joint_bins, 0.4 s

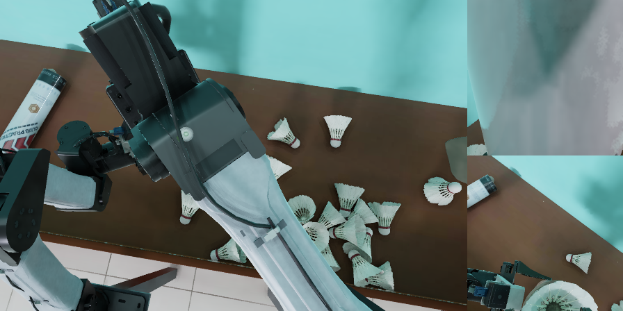R joints 46 114 130 -64 4 4, 364 128 457, 52 43 -74, 65 -76 1, 41. L joints 9 117 29 72 68 14, 359 130 221, 50 -86 -11, -86 -51 2, 67. Camera 160 -26 887, 26 4 -97, 16 -99 0

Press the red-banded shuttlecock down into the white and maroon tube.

128 127 127 128 128 127 68 128 128 128 128 128 128 173
